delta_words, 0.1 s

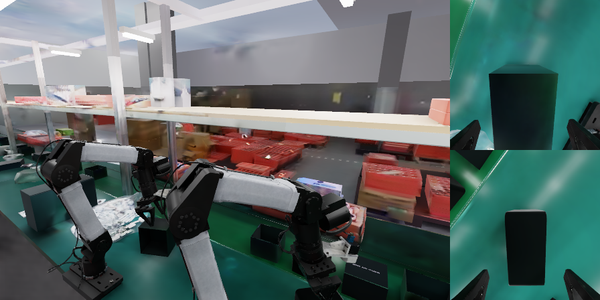R 225 455 470, 25 97 4, 12 1 -99, 83. L -258 453 784, 23 97 -9, -16 -5 -99, 94. Camera 593, 0 24 97, 100 0 0

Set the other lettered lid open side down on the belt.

R tipaway 0 close 1 L left 11 up 11 tipaway 3 tipright 1 open 1
